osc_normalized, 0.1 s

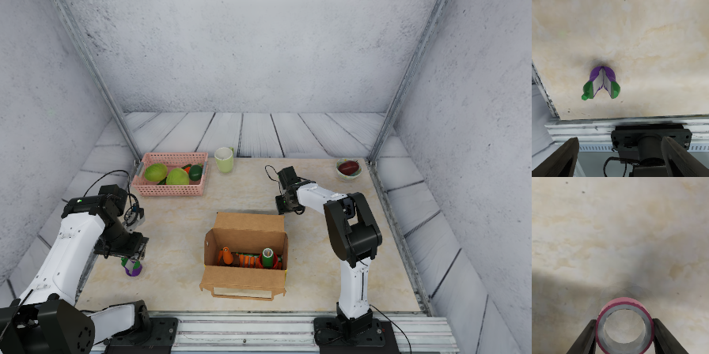R 424 -141 52, 40 10 -91, 23 -97 -1, 48. L 171 345 170, 1 9 -100, -12 -99 -9, 76. Camera -145 -56 875, 66 0 -75, 0 -100 1

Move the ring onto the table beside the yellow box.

[0.004, 0.089, -0.005, -0.001, -0.002, 0.052, 0.02, 0.020, 0.083, -0.042, -0.024, 0.012, 0.023, -0.86]
